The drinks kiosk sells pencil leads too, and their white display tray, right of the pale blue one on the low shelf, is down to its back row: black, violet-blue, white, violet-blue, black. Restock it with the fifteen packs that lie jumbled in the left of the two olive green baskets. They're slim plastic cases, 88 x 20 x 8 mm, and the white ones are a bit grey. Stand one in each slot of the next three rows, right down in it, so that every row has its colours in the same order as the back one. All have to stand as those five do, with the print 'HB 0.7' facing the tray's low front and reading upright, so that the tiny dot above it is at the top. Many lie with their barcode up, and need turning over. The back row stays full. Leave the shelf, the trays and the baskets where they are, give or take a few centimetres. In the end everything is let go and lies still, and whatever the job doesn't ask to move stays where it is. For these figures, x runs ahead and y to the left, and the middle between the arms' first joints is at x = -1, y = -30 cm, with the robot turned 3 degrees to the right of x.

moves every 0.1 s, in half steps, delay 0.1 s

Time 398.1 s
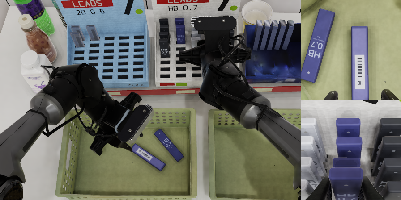C563 R517687375502560580600500497019 L473703323533593484441507419032

hold
R500506500 L523514486496500502500
R502508500 L545528471492500505500
R500510500 L553534468490500505500
R500512500 L551536470492500505500
R500514500 L546532475494500505500
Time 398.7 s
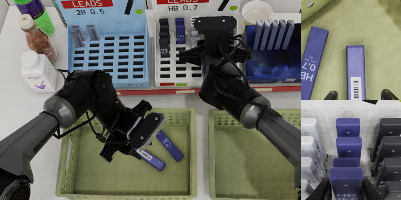C563 R517687375502560580600501497019 L478707319530593480440502420032

R500516500 L538526480496498504500
R500520500 L529528487
R500522500 L519528494
R500522498 L514526497
R500522498 L510524501
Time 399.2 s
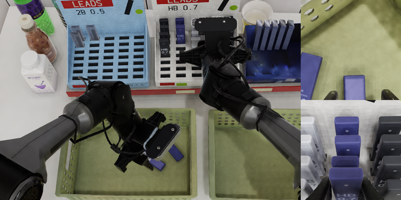C563 R518688375502559581600501497019 L484713315528593476440498420032

R498524500 L508522501
R498522500 L508518503502500500500
R498522498 L506516503
R498524498 L506516501
R498524500 L506514501
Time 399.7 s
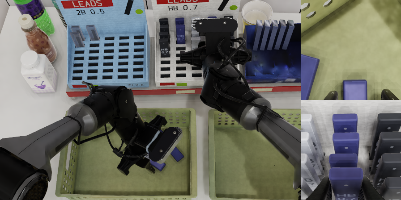C563 R518689375502559581600501497019 L484717315528593476441497419032

R498524498 L506512501
R498524498 L506508503
R498522500 L506504503
R498522500 L506502503
R498522498 L506502503
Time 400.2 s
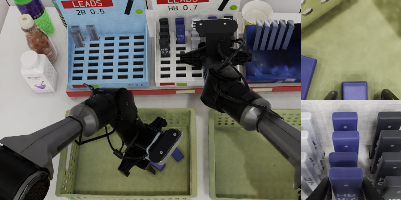C563 R518689375502559581600501497019 L484718315528593476441497420032

R498522498 L506502503
R498520500 L504500502
R498514500
R500506500
R498500498
hold
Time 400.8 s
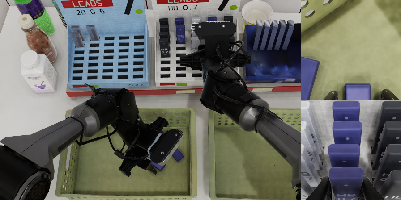C563 R518692375502560580600500497019 L485718315528593477440498420032

R500500500500500500514 L500500500500500500481
R500500500500500500506 L500500500500500500481
L500500500500500500490
L500500500500500500493
L500500500500500500493
